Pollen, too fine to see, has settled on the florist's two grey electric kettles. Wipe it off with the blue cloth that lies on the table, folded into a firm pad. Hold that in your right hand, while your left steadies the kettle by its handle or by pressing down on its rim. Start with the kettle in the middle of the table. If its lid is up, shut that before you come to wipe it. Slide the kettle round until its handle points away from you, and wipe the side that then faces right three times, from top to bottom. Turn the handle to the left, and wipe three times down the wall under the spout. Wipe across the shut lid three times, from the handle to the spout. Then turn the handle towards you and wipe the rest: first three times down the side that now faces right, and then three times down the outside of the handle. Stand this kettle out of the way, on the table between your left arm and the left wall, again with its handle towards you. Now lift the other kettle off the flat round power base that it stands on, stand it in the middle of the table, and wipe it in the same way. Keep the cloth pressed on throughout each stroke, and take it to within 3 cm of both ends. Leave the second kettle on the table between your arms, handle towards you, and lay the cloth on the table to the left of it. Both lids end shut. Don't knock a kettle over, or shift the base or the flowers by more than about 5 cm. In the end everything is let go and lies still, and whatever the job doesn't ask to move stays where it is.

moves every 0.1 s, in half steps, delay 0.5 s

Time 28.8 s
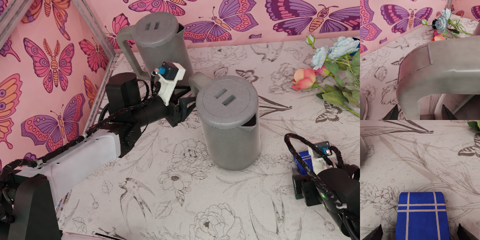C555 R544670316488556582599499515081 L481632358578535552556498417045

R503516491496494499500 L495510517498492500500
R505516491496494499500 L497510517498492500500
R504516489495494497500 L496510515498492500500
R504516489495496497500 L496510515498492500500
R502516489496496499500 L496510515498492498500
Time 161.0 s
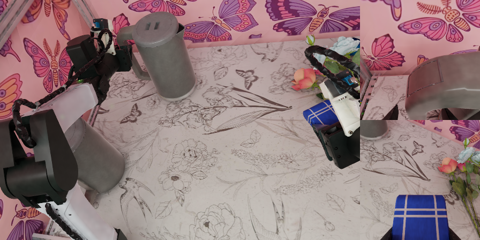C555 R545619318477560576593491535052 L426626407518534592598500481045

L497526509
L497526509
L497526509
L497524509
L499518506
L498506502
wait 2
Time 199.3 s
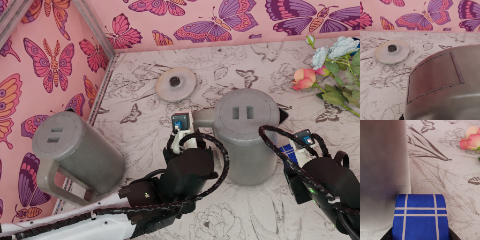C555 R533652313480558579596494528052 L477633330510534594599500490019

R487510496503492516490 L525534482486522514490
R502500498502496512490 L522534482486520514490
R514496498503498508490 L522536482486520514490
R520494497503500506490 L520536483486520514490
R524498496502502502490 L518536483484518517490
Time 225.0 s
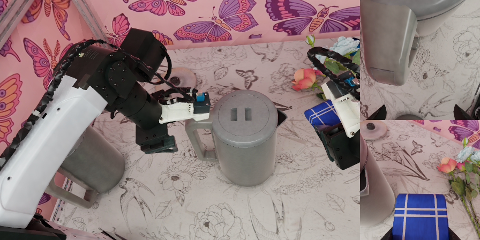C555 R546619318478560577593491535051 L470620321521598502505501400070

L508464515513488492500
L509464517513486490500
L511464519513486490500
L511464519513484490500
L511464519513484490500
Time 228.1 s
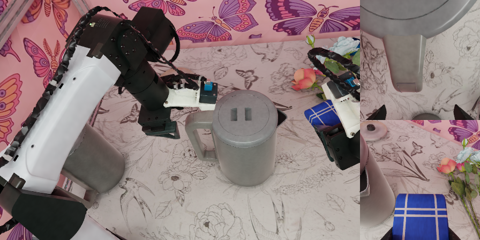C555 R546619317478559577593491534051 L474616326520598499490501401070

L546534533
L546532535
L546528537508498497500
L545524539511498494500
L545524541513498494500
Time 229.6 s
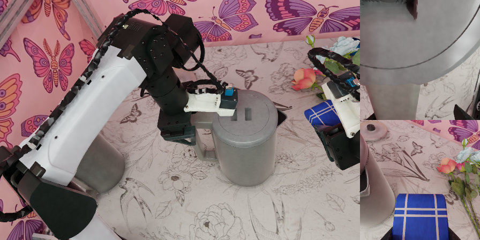C555 R546619317478559577593491534051 L481621324517598492492493401070

L529516540513502494500
L529516540513502494500
L529516540513502494500
L529516540513502494500
L529516540513502494500
L529516540513502494500
L526514538513500494500
L521510533513500494500
L516504526511500494500
L511504520510500496500
L511502517508500497500
L511502517508500497500
L511502517508500497500
L509502517508500497500
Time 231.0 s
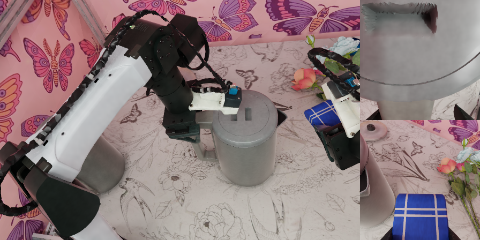C555 R546619317478559577593491534051 L483623326517598494491495400070

L511502517507500495500
L511502517507500495500
L511502517507500495500
L511502517505500495500
L508502515505500495500
L508502513506500497500
L508502511
L506502511
L506502511
L506502511504500497460
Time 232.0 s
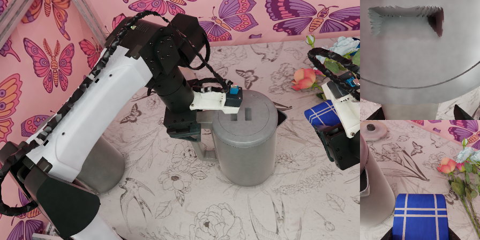C555 R546619317478559577593491534051 L483623327517598495491497400070

L506502511504500497460
L506502511504500497460
L505502507502500498467
L505502505502500498467
L505502505502500498467
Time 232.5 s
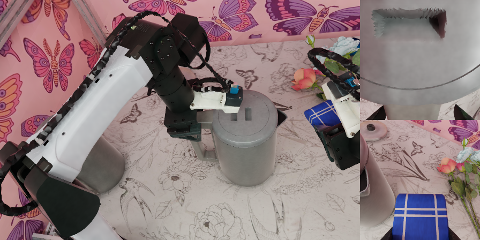C555 R546619317478559577593491534051 L483623327518598495491497400061

L505502505
L505502505
L505502505
L505502505
L505502505
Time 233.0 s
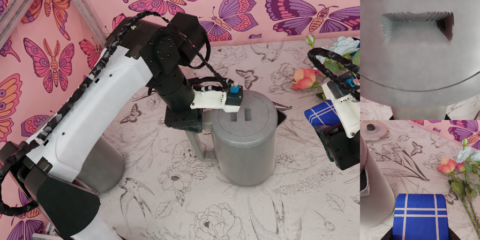C555 R546619317478559577593491534051 L483623328518598497491498400034

L505502505
L503502506
L505502505
L505502503
L497484496505484495490
L490466487507470493490
L491466483507454493490
L495466481507448493490
L499468478507442491490
L499468480509438491490
L501468484509434491490
L506468485509434491490
L510466488509434491490
L508468489509432493490
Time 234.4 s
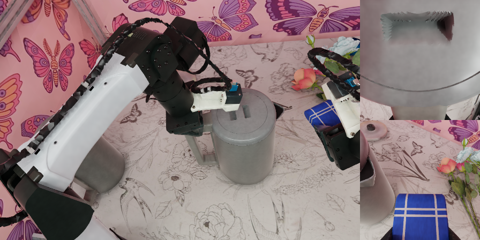C555 R546619317478559577593491534051 L483623325518598500508498400034

L509466491509430493490
L508468489509430493490
L509466491509430493490
L510466488509430493490
R492498513492488501490 L511466490509430493490
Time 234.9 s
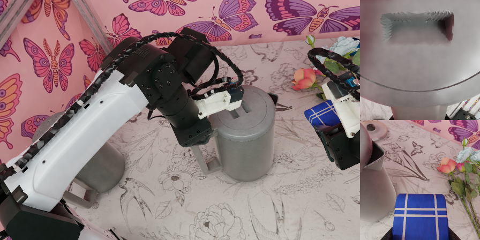C555 R546619317478559577593491534051 L484623320517598505540498408034

R486498527486476502490 L515466492509430493490
R478494540483466505490 L517466495509428493490
R470488543483458507490 L522466499509428493490
R463488536483452509490 L525466502509428493490
R462490530483452511490 L523466504509432493490
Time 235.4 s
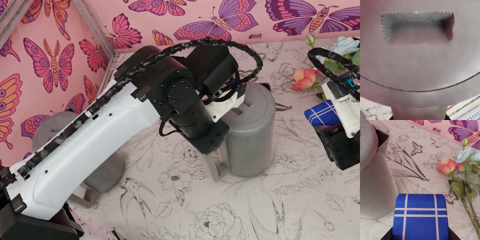C555 R545619317477560577593491535051 L489623315514598511569498427034

R468492517487460508490 L513466508509446494490
R473494508489466508490 L505474505508458497490
R476494502491472507490 L499480504506466501490
R481492505493478507490 L494486501505472503490
R485494506493480505490 L493490497503476506490
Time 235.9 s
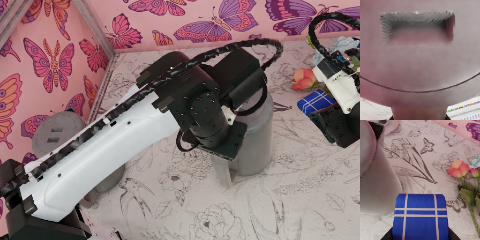C555 R544619326465567565587497549051 L494623311509599514590498456034

R487496508493482505490 L493494493501480506490
R489496510495484505490 L493498493497482509490
R489496508495484505490 L494504491495484509490
R489496506495486505490 L493504493497488509490
R490494504497490505490 L491504491497492509490
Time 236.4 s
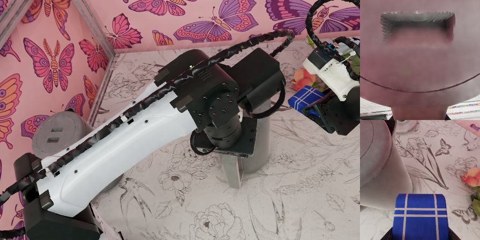C555 R541619329454570555579503562051 L497623311506599516597498475034

R492494501497492505490 L491504493497494509490
R494496499497494505490 L491504493497496509490
R494494501497494505490 L491504493497496509490
R496494503499494504490 L491504493497496509490
R496494503499494504490 L491504493497496509490
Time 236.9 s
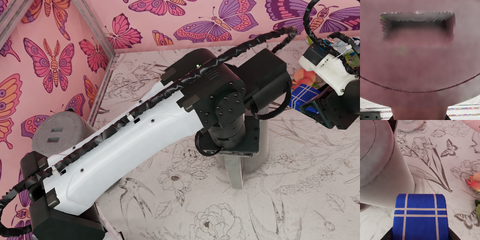C555 R540619331450571550575505566051 L498623310504599516598498483034

R496494503499494504490 L491504493497496509490
R494494503499496504490 L491504493497498509490
R494494503499496504490 L491504493497498509490
R494496503497496505490 L489504494497498509490
R494494503499496504490 L489504496497500509490
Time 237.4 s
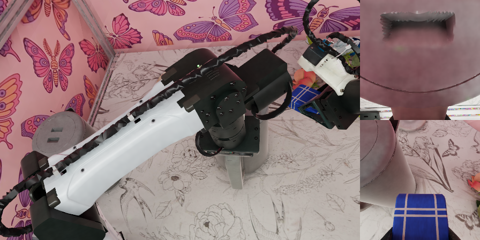C555 R540619330450571550574506567051 L498623310504599516599498484034

R494494503499496504490 L487504496497500509490
R494494503497496505490 L487504496497500509490
R494494503497496505490 L487504496497500509490
R494494503499496504490 L487504496497500509490
R494496503499496504490 L487504496497500509490
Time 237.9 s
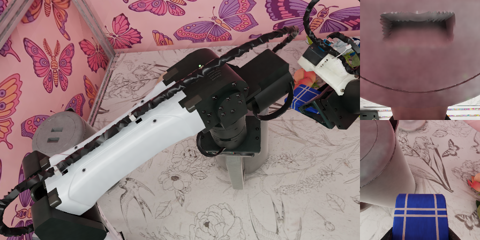C555 R540619330450571549574506567051 L499623310504599516599498485034

R494496503497496505490 L487504496497500509490
R494496503497496505490 L487504496497500509490
R494496503499496504490 L487504496497500509490
R494496503499496504490 L487504496499500506490
R494496503499496504490 L487504494499500506490
R494496503499496504490 L487504496499500506490
R494496503499496504490 L487504496499500506490
R496496503499496504490 L487504496499500506490
R496496503 L487504496499500506490
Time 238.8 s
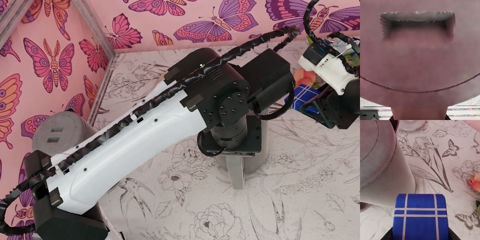C555 R540619330450571549574506567051 L499623310504599516599499485034

L487504496499500506490
L487504496499502506490
L487504496499502506490
L487504496499500506490
L487504496499500506490
L487504496499502506490
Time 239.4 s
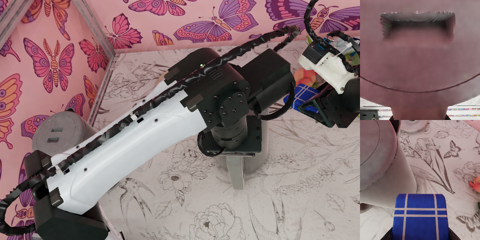C555 R539619331448570549573507568051 L499623310504599516599499485034

L487504496499502506490
L487504496499502506490
R473496496496498499490 L493506493
R442492493493494497490 L498508490500502502490
R432490493491494497490 L500510490
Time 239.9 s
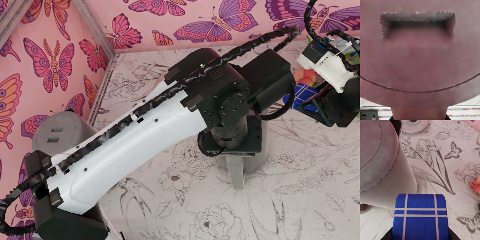C555 R539618331447570548572507569051 L499623310504599516599499485034

R433500486492492501490 L513508492501504496490
R451510485493494505490 L525508494500506490490
R459540484495492507490 L526506496501510492490
R463570484495492507490 L523506494501510494490
R463574484495492507490 L521508495499512494490
R464578475497498509490 L519508495499512494490
R464570477504506512490 L519508495499512494490
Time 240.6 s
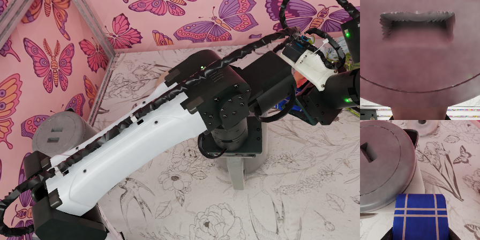C555 R531616331446571545570508571051 L499623309504599517599499488034

R466560477506506513490 L519508495499512496490
R467556481508510515490 L517508495499512496490
R468550491515516516490 L515508494499512496490
R469536495516512514490 L515508496499512496490
R469542499518516513490 L515508494497512496490
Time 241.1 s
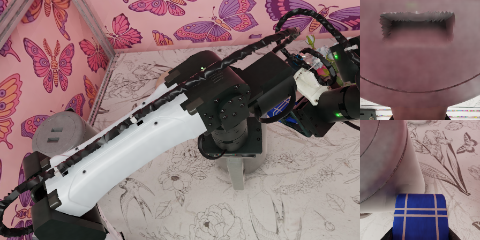C555 R531629329448574544572510568051 L499623309503598517599499489034

R472542504523520515490 L513508494497512496490
R472530504521516515490 L513508494497512496490
R473534506523518515490 L515508496497512496490
R474538514525524516490 L514508496498512498490
R474532514523520515490 L514508496498512498490
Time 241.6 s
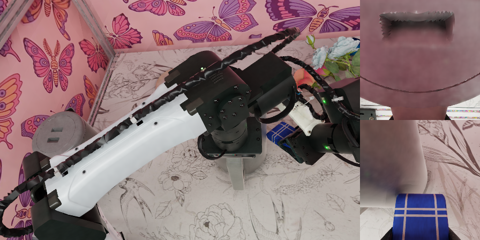C555 R531647325453574548579512560051 L498623309503598517599499489034

R476538514520516513490 L513508494498512498490
R477534522523512515490 L511508494498510498490
R479530520521508515490 L511508494498510498490
R478520516518504513490 L511508494498510498490
R508486523522508509490 L505508493498510500490
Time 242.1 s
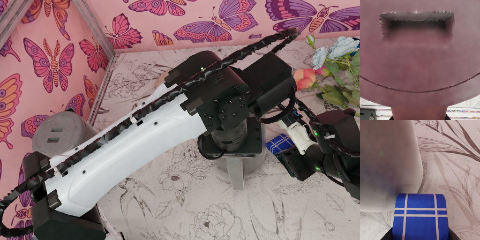C555 R530659322458571557585510551051 L498623309503598517599499489034

R538476524519514505490 L499510492496508503490
R559474525516518501490 L493510493497508505490
R552446520512512500490 L495510493497508505490
R536418510510502498490 L495510493497508505490
R519398503506494499490 L495510493497506505490
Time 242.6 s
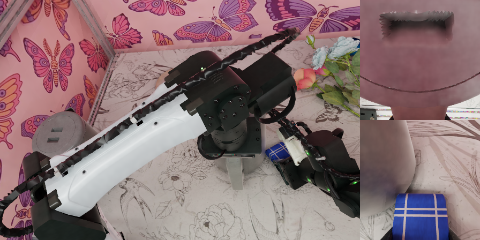C555 R530670323461567563588509546051 L498623309502598518599499489034

R508424501504492499490 L495510493497506505490
R510438496495486495490 L495510493497506505490
R512448488486478490490 L495508493497506505490
R513428492486474490490 L495510493497506505490
R507438491493478493490 L495510493497506505490
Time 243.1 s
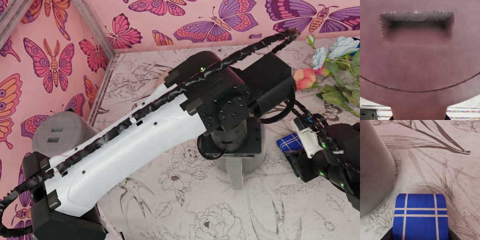C555 R537660327463563568590508542051 L498623309503598518599500488034

R499442484491476493490 L495508493497506505490
R497448478486472490490 L495510493497506505490
R496428486486468490490 L495510493497506505490
R498446490491476491490 L495510493497506505490
R493460483487478492490 L495510493497506505490
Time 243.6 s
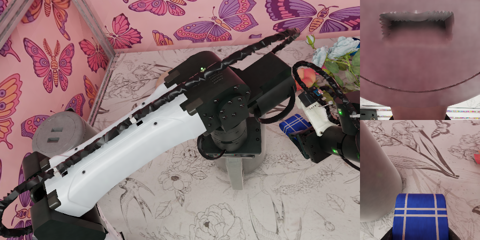C555 R539646331458565563587507550051 L498623309503598518599500488034

R488470474480480491490 L495510493497506505490
R483448482482480491490 L495510493497506505490
R465438483489484496490 L499508494496508503490
R450448476492486499490 L505508493496508501490
R455482471490490500490 L505508493496508501490
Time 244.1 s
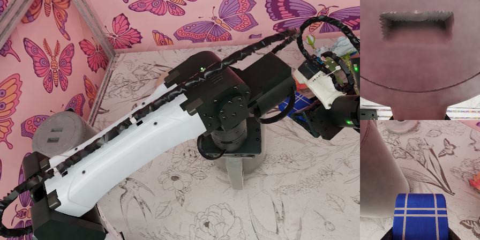C555 R538629332451567556578506562051 L498623309503598518599500488034

R453504471488488504490 L519508495497510494490
R452516477489490508490 L532506495498512490490
R458544480491490507490 L530506495498512490490
R462572480491490506490 L526506496499512492490
R462576480493490505490 L524506496499512492490
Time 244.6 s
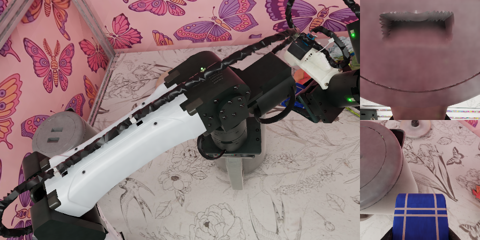C555 R532616332447570548571506570051 L498623309502598518599500488034

R463582473493496507490 L523506494499512494490
R464578475500504512490 L521506495499512494490
R464566475502506514490 L521506495499512494490
R464560477508510515490 L521506495499512494490
R464548488517514516490 L519506495497510494490
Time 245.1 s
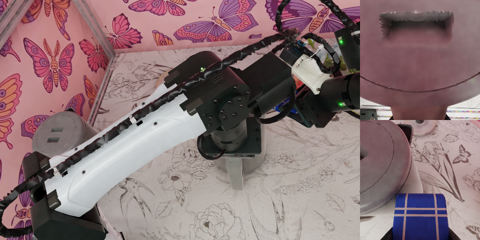C555 R530621331447572545571508570051 L498623309502598518599500489034

R467534493517512516490 L519506495497510494490
R465540497519516515490 L517506495497510496490
R468542503523520517490 L517506493497510496490
R468532503521516515490 L517506493497510496490
R468534505523518517490 L517506495497510496490
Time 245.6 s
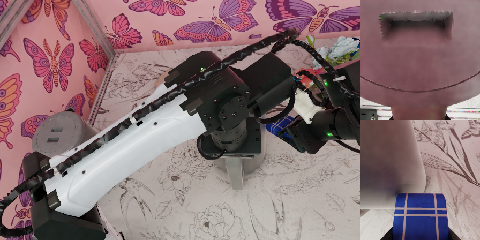C555 R530641326451574546577512563051 L498623309502598518599500489034

R470538515525522516490 L515506496497510496490
R470530515523518515490 L517506495497510496490
R470534515521512515490 L515506496497510496490
R473532520523512517490 L515508496497510496490
R473518519521506517490 L515508496497510496490
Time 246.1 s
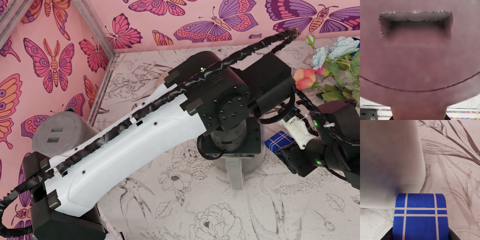C555 R529654323456572553583511555051 L498623309502598518599500489034

R472506515519502515490 L515508496497510496490
R474490516521500515490 L515508496497510496490
R493484517518504511490 L513508494497508496490
R507480517516504510490 L509508494498508498490
R518480513513506508490 L507508493496508499490
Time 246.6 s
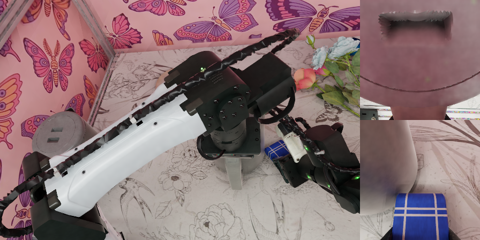C555 R529669322462570560589509546051 L498623309502598518599500489034

R522478513513506506490 L505508493496508501490
R526480510512508502490 L505508493496508501490
R525480506510506500490 L503508491496506501490
R523478506512506500490 L503508491496506501490
R525480506510506500490 L503508491494506501490
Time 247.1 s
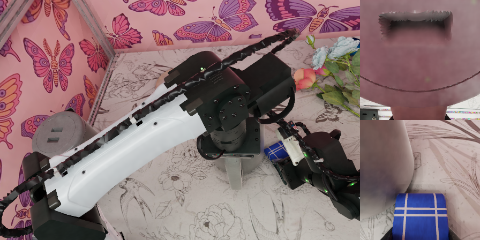C555 R529670324461567564589509545051 L498623310501598518599501488034

R525484502510506498490 L501508492494506501490
R525486502508506499490 L499508492494506503490
R518486499508506499490 L499508492494506503490
R514488498508504501490 L499508492494506503490
R510490496506504501490 L499508492494506503490
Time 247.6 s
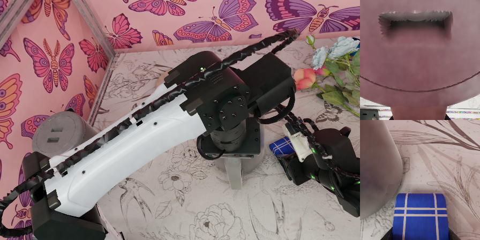C555 R533668326463565566590509542051 L498623310501598518599501488034

R508490497506502501490 L499508492494506503490
R508488499508504501490 L499508492494506503490
R508488499508504501490 L499508492494506503490
R508486499508504501490 L499508492494506503490
R506486499508504501490 L499508492494506503490
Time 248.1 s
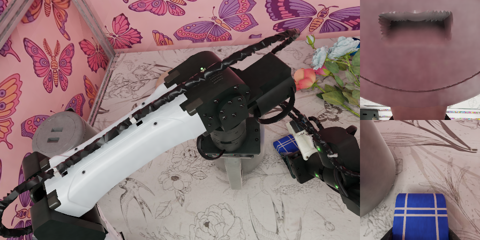C555 R535668327464564567591508541051 L498623310501598518599501488034

R506486499508504501490 L499508492494506503490
R506486499508502501490 L499508492494506503490
R506486499508502501490 L499508492494506503490
R506486499508502501490 L499508492494506503490
R506486499508504501490 L499508492494506503490
R506486499508504501490 L499508492494506503490
R506486499508504501490 L499508492494506503490
R506486499508504501490 L499508492494506503490
R506486499506504501490 L499508492494506503490
R506486501506504501490 L499508492494506503490
R507490503506504501490 L499508492494506503490
R506490501506504501490 L499508492494506503490
R506492501506504501490 L499508492494506503490
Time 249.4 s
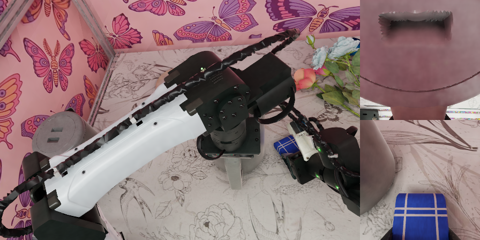C555 R535668326464565567591508541051 L498623310501598518599501488034

R504492501506504501490 L499508492494506503490
R504490501506504501490 L499508492494506503490
R505490503506504501490 L499508492494506503490
R505490503506504501490 L499508492494506503490
R505490503506504501490 L499508492494506503490
R503460504504500499490 L497506492496504501490
R503430504502498498490 L493504493496502499490
R499404506500494498490 L491504495496500499490
R499424506 L491504495
R506442497491488493490 L491502495
R512454488482482489490 L493502493
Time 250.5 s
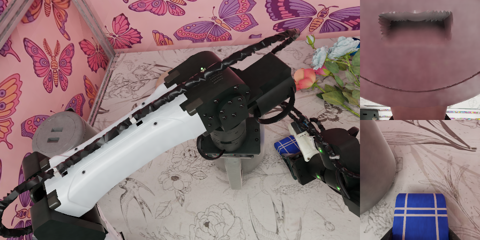C555 R536668326464564568591508541051 L498623310501598518599501488034

R515434492482476489490 L493502493
R507440493489480494490 L493502493
R502442486487474492490 L493502495
R499448480482470491490 L493502495
R498430486482468489490 L493502495
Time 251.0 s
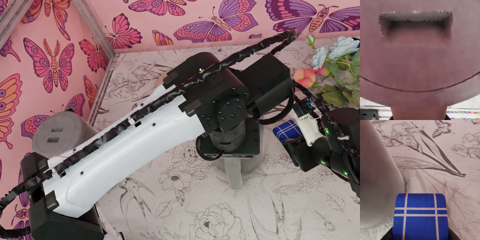C555 R535651329461565566589507546051 L497623309502598518599500488034

R498452488487476492490 L493502493
R491466479482476491490 L493502493
R488472474478478489490 L493502493
R483450482480478489490 L493502495
R486456486487484492490 L493502495
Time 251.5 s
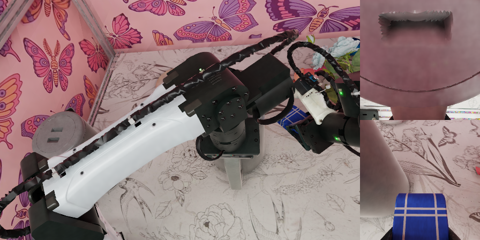C555 R536636331455567559583506556051 L497623309502598518599500488034

R472468478487486496490 L499502494495500497490
R457480472486488498490 L503502495497502494490
R458490476486490500490 L503502495497502494490
R452496479491488506490 L518500497498504488490
R452510477492488511490 L530498499497506484490
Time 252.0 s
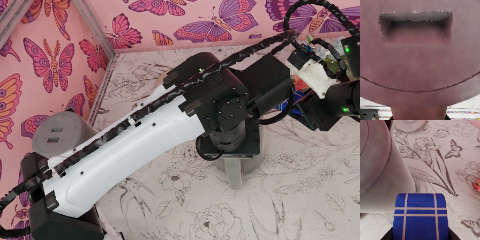C555 R534618333450570551574505567051 L497623309502598518599500488034

R454540481491488509490 L528498500497506484490
R458570480491490509490 L524498498498506486490
R460572480491488507490 L524500498498506488490
R461578474493494509490 L524500496498506488490
R462570476500502514490 L522500497498506488490
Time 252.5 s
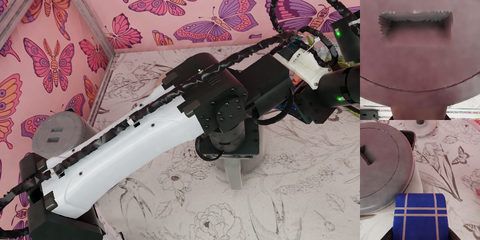C555 R529615331449572546571506570051 L497623309502598519599500488034

R462562476502504514490 L522500497498506488490
R464558479506510515490 L520500497498506490490
R464552491513514516490 L520500497498506490490
R465538495513512516490 L520500497498506490490
R467544499515516516490 L518500497498506490490
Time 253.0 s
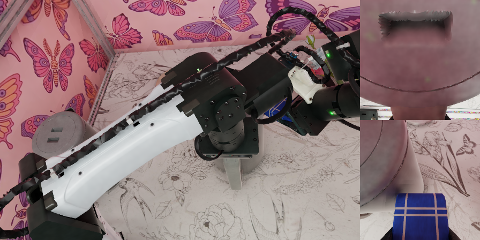C555 R529627330450575544573508568051 L497623309502598518599500489034

R468546505519520517490 L516500497499508492490
R468534505519514515490 L516500497499508492490
R469536507519516515490 L516500497499508492490
R470540517523522517490 L514500496499506492490
R470534515521518515490 L514500496497506492490
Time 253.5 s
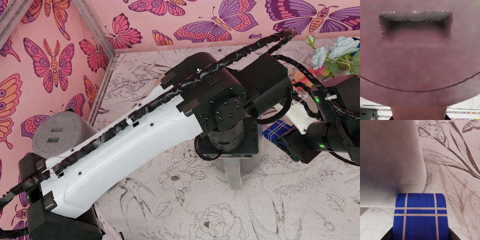C555 R529645325454574549580511559051 L497623309502598518600500490034

R470542515518514513490 L512500496497506494490
R473540520519510515490 L512500496497506494490
R473534520517506516490 L514500498499508492490
R472524517514502514490 L514500498499508492490
R501492522518506509490 L508500497497506496490
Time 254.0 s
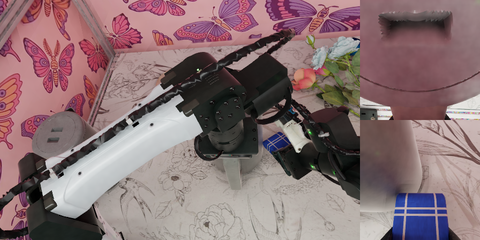C555 R528659322460571557587509549051 L497623309502598518600500490034

R532474525519510505490 L499502496498504498490
R553468528516514501490 L495502497498504500490
R550454498522508488490 L495502495
R537446464528496475490 L497502494
R519462456523492476490 L497502494
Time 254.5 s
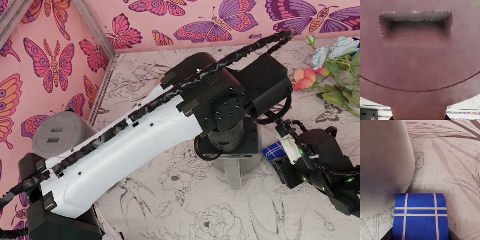C555 R528669323463569561589509544051 L497623309502598518600500490034

R510468450521490468490 L497502494
R510472446522492462490 L497502494
R501468429525488455490 L497502494
R497460428529488453490 L497502494
R509478454520498462490 L497502494
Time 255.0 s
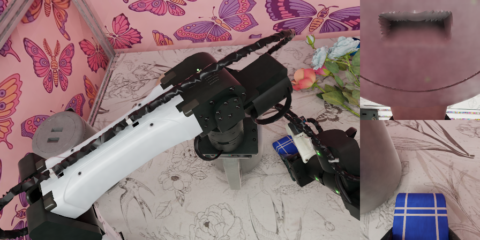C555 R534662323465562570590502544051 L497623310502598518599500490034

R512486458520500460490 L497502494
R507486454522500458490 L497502494
R506484461519500467490 L497502494
R498470460523498468490 L497502494
R496462462527500465490 L497502494
